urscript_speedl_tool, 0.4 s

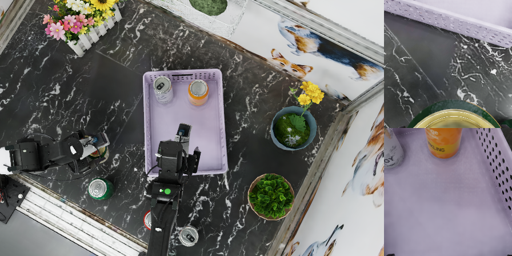R -28 1324 188, 17 77 61, 97 -1 -25, 78. L -279 1318 182, 55 80 25, 38 2 -92, 66. Camera 1483, 0 98 18, 100 0 0

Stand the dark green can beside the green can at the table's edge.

speedl(in_tool([0.067, 0.015, 0.061, 0.02, 0.04, -0.02]), a=5) # right
rq_move(39) # right
speedl(in_tool([-0.100, 0.027, -0.045, -0.17, -0.01, 0.17]), a=5) # left
rq_move(185) # left
